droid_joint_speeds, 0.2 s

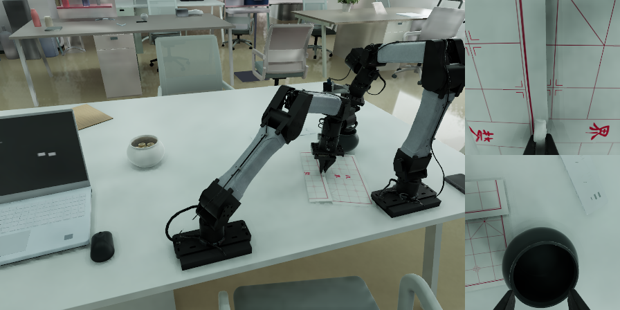R joints 0 88 74 -59 -10 -61, 331 -280 163, 28 17 -94, 86 -48 17, 47. L joints -67 145 128 -73 0 -44, 193 -139 23, 0 1 -100, -39 -92 -1, 8. Camera -555 434 631, 81 -26 -53, -30 -95 1

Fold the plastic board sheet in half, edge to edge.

[0.00, 0.00, 0.00, 0.00, 0.00, 0.00, 0.50, 0.00, -0.01, -0.03, 0.02, 0.00, 0.00, 1.00]
